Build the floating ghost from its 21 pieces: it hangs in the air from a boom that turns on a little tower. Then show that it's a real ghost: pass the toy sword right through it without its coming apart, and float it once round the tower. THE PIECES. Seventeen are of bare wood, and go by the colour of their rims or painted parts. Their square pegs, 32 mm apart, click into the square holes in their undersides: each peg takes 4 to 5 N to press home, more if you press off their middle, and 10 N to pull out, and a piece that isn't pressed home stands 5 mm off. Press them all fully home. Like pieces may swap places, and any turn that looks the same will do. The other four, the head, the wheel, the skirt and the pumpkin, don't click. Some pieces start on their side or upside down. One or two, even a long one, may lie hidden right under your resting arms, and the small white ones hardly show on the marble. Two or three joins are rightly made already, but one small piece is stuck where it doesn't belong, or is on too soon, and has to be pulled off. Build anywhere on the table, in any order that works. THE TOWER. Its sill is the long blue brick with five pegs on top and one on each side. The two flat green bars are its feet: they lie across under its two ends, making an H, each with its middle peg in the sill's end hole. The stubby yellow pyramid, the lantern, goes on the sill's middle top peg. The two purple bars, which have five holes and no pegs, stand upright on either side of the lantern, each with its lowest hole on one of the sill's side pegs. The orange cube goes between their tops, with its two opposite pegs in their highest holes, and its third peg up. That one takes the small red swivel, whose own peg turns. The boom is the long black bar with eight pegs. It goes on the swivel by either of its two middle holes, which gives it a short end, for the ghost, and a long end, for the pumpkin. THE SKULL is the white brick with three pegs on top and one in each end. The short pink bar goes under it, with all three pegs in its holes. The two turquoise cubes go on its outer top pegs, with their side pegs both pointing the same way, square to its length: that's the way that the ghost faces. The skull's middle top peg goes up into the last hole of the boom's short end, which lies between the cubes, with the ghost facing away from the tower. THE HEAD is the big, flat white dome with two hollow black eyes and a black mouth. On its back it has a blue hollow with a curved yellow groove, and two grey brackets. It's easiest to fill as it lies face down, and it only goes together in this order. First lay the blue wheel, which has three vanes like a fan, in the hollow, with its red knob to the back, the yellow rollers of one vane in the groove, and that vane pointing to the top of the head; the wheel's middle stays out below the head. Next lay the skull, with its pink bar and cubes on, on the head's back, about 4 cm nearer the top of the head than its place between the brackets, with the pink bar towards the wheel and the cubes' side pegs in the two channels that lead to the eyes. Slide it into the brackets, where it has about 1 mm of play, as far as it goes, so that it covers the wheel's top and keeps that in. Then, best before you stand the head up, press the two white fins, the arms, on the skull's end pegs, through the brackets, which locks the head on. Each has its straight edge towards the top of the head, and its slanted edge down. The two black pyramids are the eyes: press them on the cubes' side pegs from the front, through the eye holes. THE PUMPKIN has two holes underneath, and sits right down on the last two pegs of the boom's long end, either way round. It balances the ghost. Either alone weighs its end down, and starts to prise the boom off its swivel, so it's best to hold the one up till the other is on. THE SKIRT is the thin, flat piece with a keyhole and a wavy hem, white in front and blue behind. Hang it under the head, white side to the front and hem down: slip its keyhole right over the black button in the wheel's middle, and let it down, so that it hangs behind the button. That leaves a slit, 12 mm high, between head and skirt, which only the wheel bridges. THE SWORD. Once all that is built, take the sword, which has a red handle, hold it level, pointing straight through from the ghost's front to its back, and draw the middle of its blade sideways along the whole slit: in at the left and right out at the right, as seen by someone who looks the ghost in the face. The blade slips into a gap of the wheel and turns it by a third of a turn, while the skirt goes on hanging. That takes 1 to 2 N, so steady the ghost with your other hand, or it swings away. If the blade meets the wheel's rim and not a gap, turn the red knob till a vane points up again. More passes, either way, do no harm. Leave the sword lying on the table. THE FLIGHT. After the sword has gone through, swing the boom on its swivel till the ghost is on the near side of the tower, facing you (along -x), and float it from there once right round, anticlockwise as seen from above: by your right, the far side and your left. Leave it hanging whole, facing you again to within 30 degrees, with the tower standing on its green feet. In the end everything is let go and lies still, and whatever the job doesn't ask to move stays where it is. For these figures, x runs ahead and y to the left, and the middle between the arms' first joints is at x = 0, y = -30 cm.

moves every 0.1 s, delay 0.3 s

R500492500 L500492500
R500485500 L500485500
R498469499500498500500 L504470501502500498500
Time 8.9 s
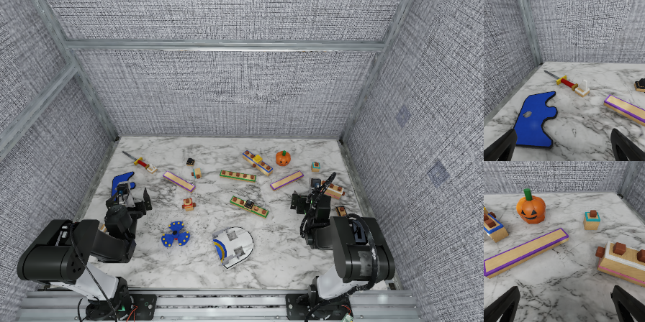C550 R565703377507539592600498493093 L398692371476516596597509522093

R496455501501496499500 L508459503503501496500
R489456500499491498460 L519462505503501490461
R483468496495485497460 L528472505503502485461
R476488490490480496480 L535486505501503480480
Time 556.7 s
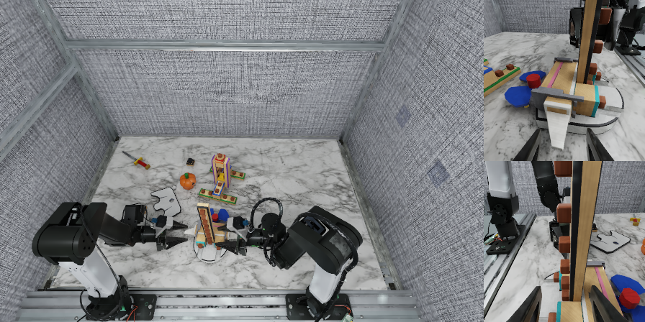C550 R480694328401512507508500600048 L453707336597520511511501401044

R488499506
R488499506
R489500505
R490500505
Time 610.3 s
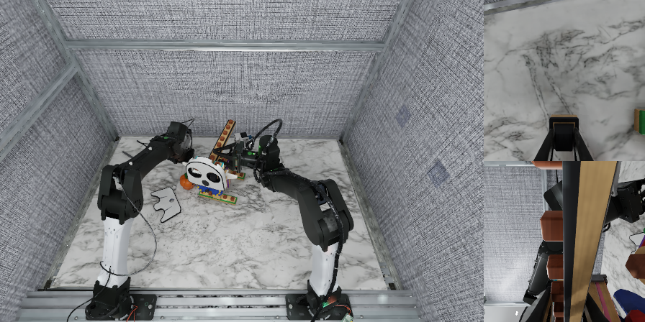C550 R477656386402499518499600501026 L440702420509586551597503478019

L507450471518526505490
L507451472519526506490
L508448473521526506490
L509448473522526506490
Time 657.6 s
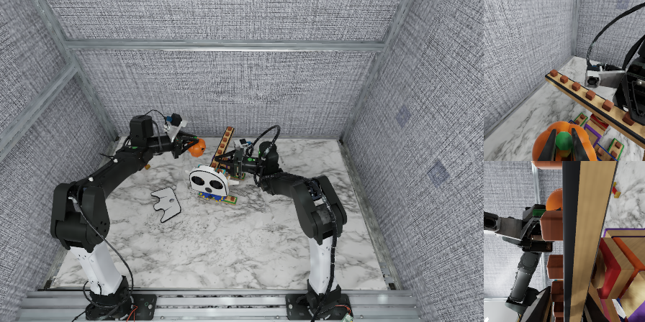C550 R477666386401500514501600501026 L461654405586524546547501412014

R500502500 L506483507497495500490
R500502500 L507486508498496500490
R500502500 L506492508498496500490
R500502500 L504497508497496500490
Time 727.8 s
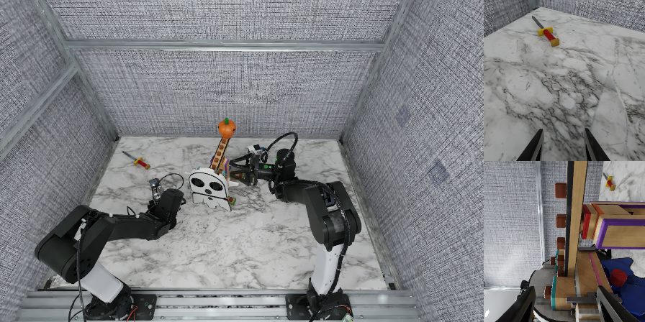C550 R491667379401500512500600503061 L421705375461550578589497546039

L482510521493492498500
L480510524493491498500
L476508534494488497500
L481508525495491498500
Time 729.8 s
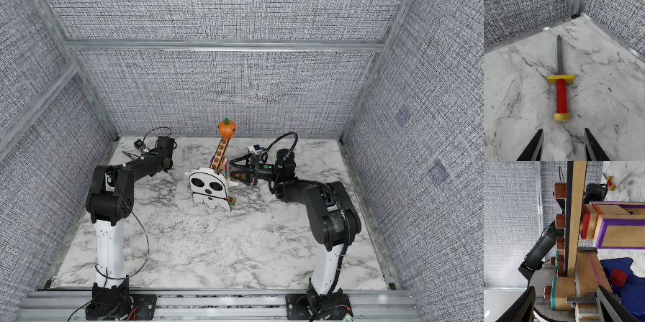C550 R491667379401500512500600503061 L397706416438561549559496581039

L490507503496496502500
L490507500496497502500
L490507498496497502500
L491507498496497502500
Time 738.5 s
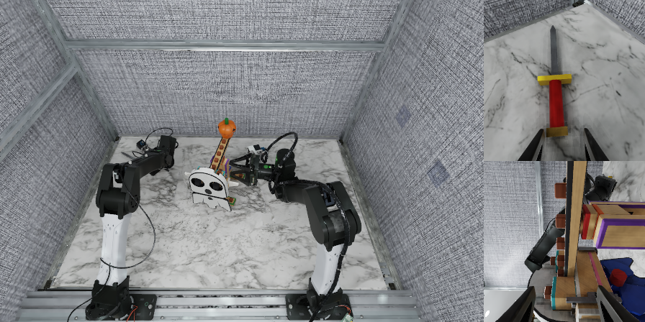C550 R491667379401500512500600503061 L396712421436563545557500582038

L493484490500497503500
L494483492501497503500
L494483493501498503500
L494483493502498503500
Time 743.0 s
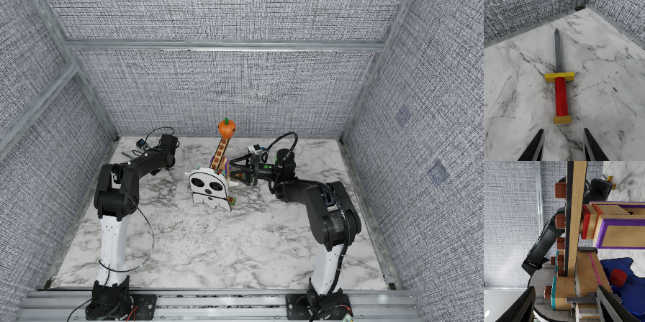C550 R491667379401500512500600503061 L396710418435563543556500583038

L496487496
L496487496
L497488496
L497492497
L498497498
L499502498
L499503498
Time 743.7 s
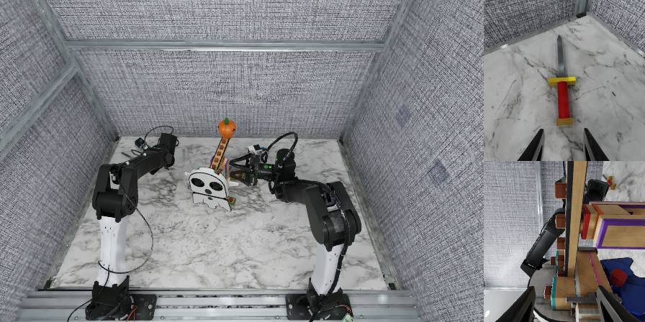C550 R491667379401500512500600503061 L396706418434561544555499584038

L499503498
L497503499497500497500
L495502501495501494500
L493502503493501490500
L493501507493501487500
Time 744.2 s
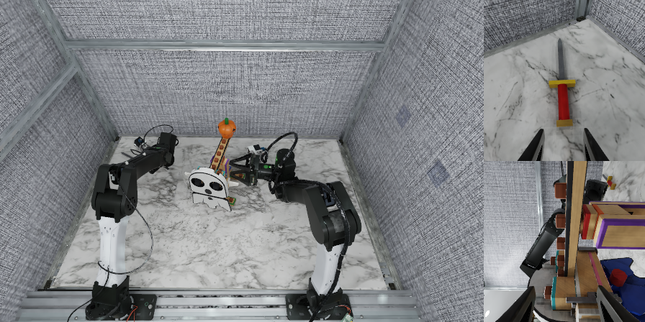C550 R491667379401500512500600503061 L396706418434561544555499584038

L495505507491502485500
L500514503490503486500
L502523500488503487500
L503531499487503487500
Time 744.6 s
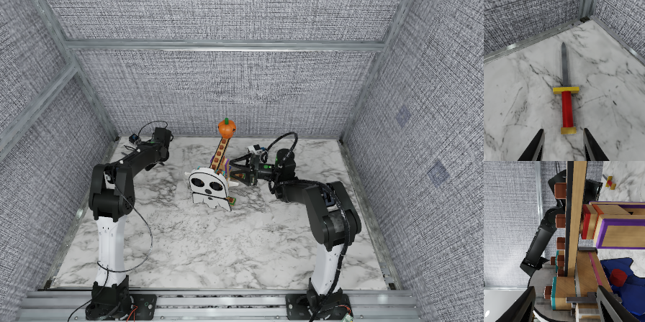C550 R491667379401500512500600503061 L392702418437566541553498585038

L505532499489503489500
L505529499491502492500
L505525499493502494500
L506523502495502495500
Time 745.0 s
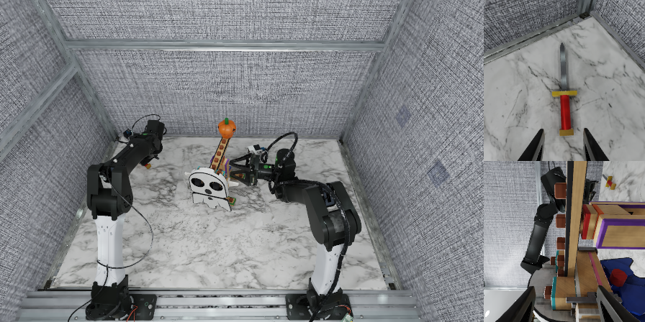C550 R491667379401500512500600503061 L390700420443573538554497584038

L505522502496502495500
L505522503496502496500
L505522503496502496500
L504522503496502496500
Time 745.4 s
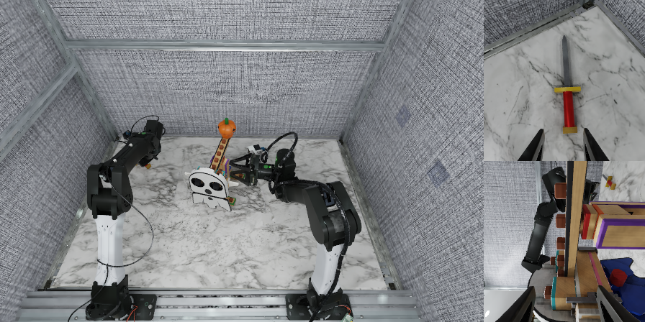C550 R491667379401500512500600503061 L390701419445576536554499584038

L504521503496502496500
L504521503496502496500
L504521503496501496500
L504521503496501496500
L504521503496501496500
L504522503497502496500
L504522503497502496500
L504522503497502496500
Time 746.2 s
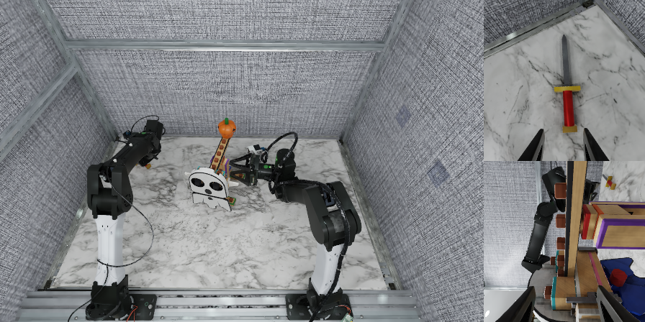C550 R491667379401500512500600503061 L390701419446576536554499584038

L504522503497501496500
L504522503497501496500
L504522503497502496500
L504522503496502496500
L504522503496502496500
L504522503497501496500
L504522503497501497500
L504522503496502497500
L504522503496502497500
L501526505497500497500
L499531508497498497500
L496536511497496497500
L493537512497495497500
L492535509497495497500
L494528504497497498500
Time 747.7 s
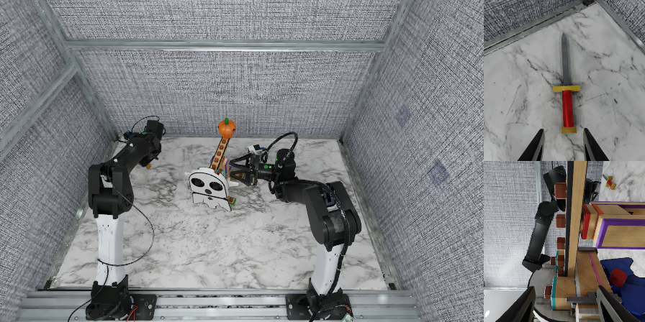C550 R491667379401500512500600503061 L390703420446576535553498585038

L495525503497498498500
L496524504497499498500
L495526505497500499500
L494528504497500499500
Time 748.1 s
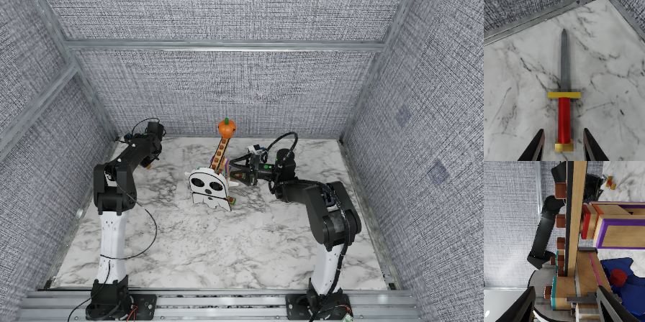C550 R491667379401500512500600503061 L388708422445577533549498587038

L495527503497500499500
L495527505497500498500
L495528505497501498500
L496527504497501499500
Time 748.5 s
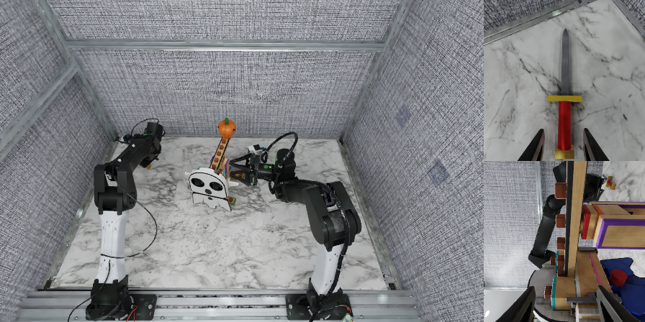C550 R491667379401500512500600503061 L387709423445577533548498588038

L498524504497501499500
L500522504497501498500
L501522503497502498500
L501522503497502499500
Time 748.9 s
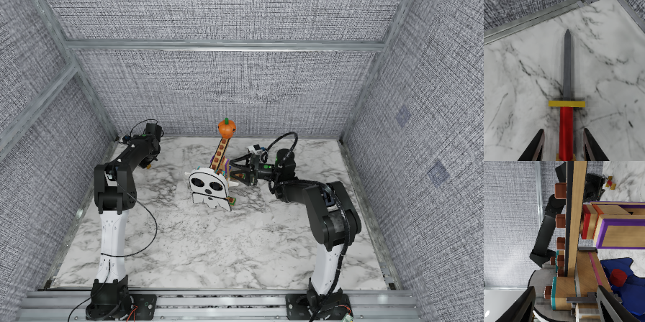C550 R491667379401500512500600503061 L385711423445577532547497588038

L501521502497502499500
L501521502497502498500
L501522501496502498500
L501522501496502498500
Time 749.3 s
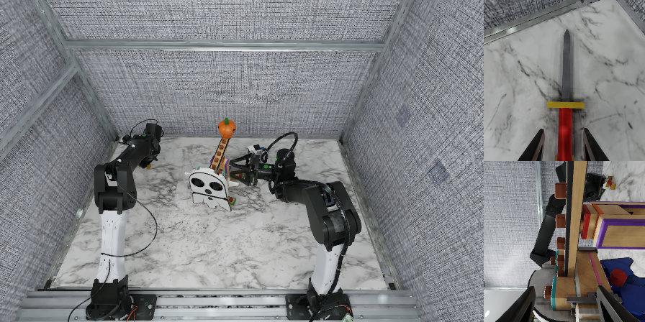C550 R491667379401500512500600503061 L385711423445577532547497588038

L501522501496502498500
L501522501496502499500
L501522501496502499500
L501522501496502498500
L501522501496501498500
L501521501496501498500
L501522501496501498500
L501522501496501498500
L501522501496502498500
L501522501496501498500
L501522501496501498500
L501522501496501498500
L501522501496501498500
L501522501496501498500
L501520500496501498500
L501513499497501499500
L501504500
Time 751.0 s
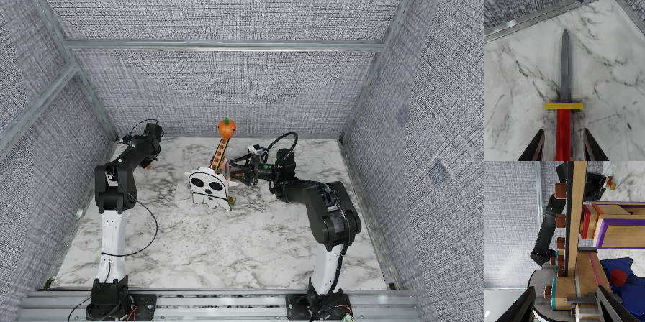C550 R491667379401500512500600503061 L385712424445577532547497588038

L501498502501501499462
L501498502501501499462
L501498501501501499481
L501498501501501499482
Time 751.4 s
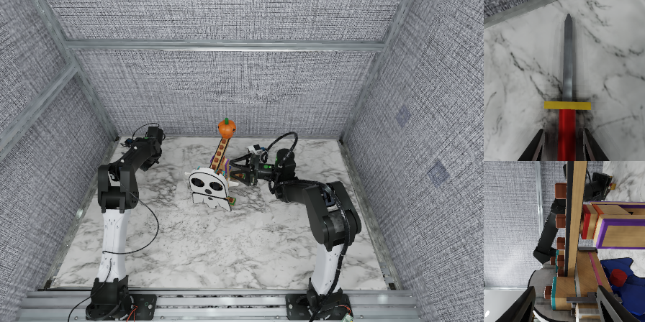C550 R491667379401500512500600503061 L385717423445578529547500588029

L502499501500502499485
L501499501500501499485
L501499501500501499485
hold
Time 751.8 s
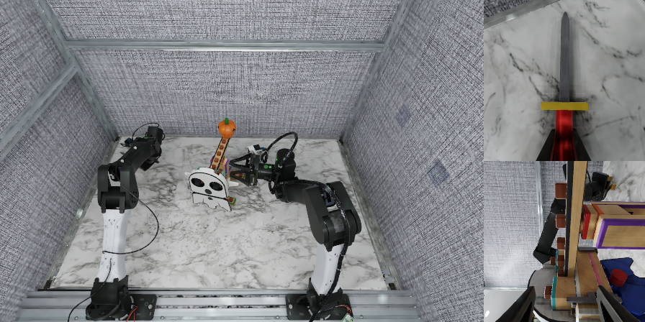C550 R491667379401500512500600503061 L385717424445578530547500588016

hold
L501499501
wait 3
L501499501
L501499500
hold
R501494499503500499460 L501493500
R501488497506500499460 L501487499
R502478494513501497460 L506479492499504499490
R503468492520501496478 L510469486499508499490
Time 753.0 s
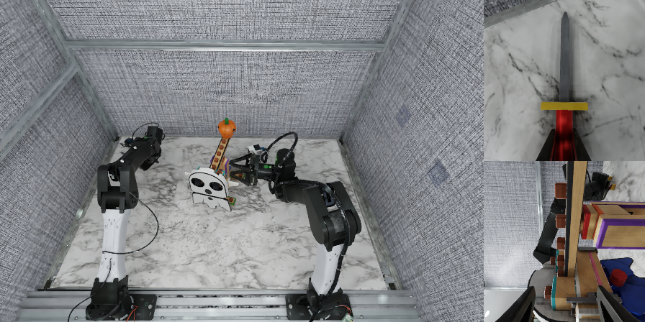C550 R491667379401500512500600503052 L385717424446578530548500588016

R503468492523501495492 L518466475499513499490
R502474493524501495500 L524462469501517498490
R502485496519502495500 L523462478504516498490
R502492497517502494500 L527462484507518498490
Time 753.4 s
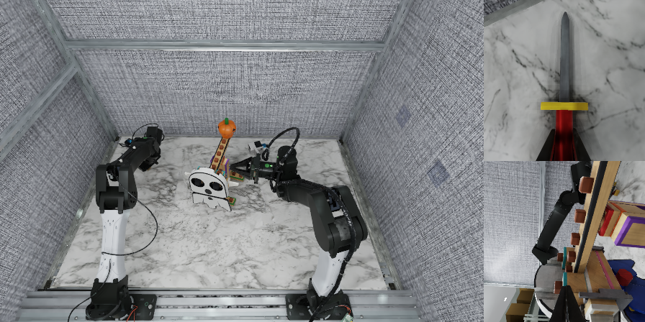C550 R491661376401501512502599515000 L386716420448581528551503586016

R502492497518502494500 L528465485508520498490
R502491496517501495500 L526472481506519498490
R502490496519501495500 L526471480506520498490
R502491495520501495500 L527470481507520498490
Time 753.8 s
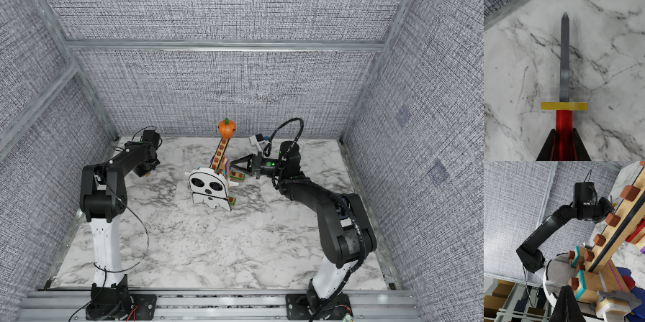C550 R492655374401503513507593535000 L392710408455584532564505577016

R502492496518501495500 L525472482507518499490
R502494495519500495500 L527471481507520499490
R502496495520500494500 L528472479507521499490
R502498495518500495500 L525475480507519499490
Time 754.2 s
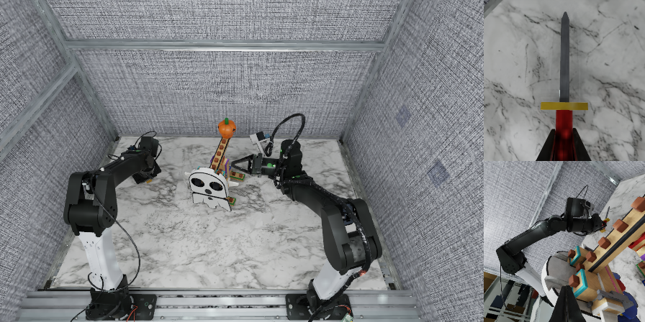C550 R493653373401505514512585551000 L399707398464586537577504563016

R502500494519500494500 L525474479507519498490
R502503494520500494500 L527475478508520498490
R502505494517500495500 L525478479507519499490
R502510493517499494500 L526477478507520499490
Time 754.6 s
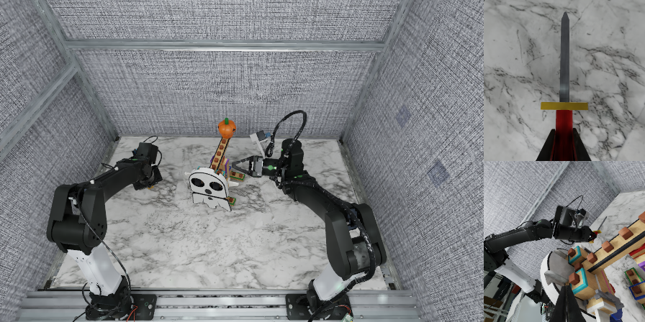C550 R493652371401507515515574566000 L406702389473586543588503548016

R503515492517499493500 L527477477508521499490
R502517492515499494500 L524480478507519499490
R503519491515499494500 L526479476507519499490
R502521491517499493500 L527479475507520499490
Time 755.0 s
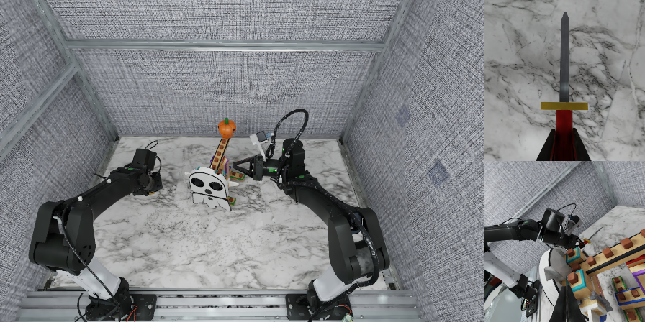C550 R494652370402508516518558580000 L412698380483586548595501531016

R502519492515499494500 L524484475506518499490
R502522491516498494500 L525484472506520499490
R502525491517498493500 L525484471506520499490
R502523491515498494500 L523487474505518499490
